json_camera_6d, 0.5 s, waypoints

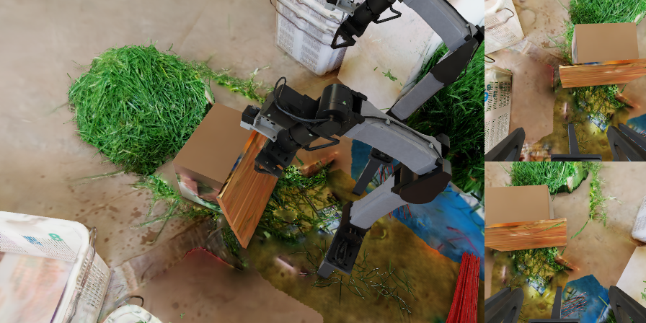R 306 -394 1059, -43 27 86, 49 -73 47, 92. L 60 -19 812, -43 29 86, 48 -73 48, 92. Camera 1365, 0 -55 -83
{"right": {"position": [0.306, -0.394, 1.059], "rotation": [-0.758, -0.626, -0.185, 0.488, -0.732, 0.475], "gripper": 0.092}, "left": {"position": [0.060, -0.019, 0.812], "rotation": [-0.768, -0.616, -0.175, 0.479, -0.734, 0.482], "gripper": 0.092}}

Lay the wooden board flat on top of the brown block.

{"right": {"position": [0.269, -0.354, 1.252], "rotation": [-0.812, -0.500, -0.301, 0.148, -0.675, 0.723], "gripper": 0.092}, "left": {"position": [0.005, 0.108, 0.946], "rotation": [-0.730, -0.670, -0.133, 0.656, -0.742, 0.138], "gripper": 0.092}}
